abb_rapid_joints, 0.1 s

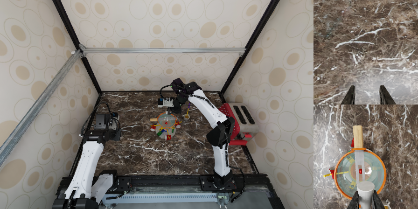R joints 30 121 129 -83 -18 -57, 364 -28 215, 5 41 -91, 100 -1 5, 19. L joints 1 56 51 -55 6 8, 243 291 174, 51 -9 -85, -16 -99 1, 33. Camera -120 66 885, 63 -2 -77, -2 -100 1
T_ROB_R: MoveAbsJ [30.0,121.5,129.4,-82.6,-18.4,-57.1], vmax, fine, tool0;
T_ROB_R: g_MoveTo 19.4;
T_ROB_L: MoveAbsJ [1.4,55.5,51.0,-54.7,6.0,8.3], vmax, fine, tool0;
T_ROB_L: g_MoveTo 33.1;

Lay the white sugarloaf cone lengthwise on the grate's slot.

T_ROB_R: MoveAbsJ [30.9,122.5,125.9,-79.8,-20.9,-58.6], vmax, fine, tool0;
T_ROB_R: g_MoveTo 15.2;
T_ROB_L: MoveAbsJ [1.3,54.8,50.4,-53.9,4.8,7.6], vmax, fine, tool0;
T_ROB_L: g_MoveTo 33.9;
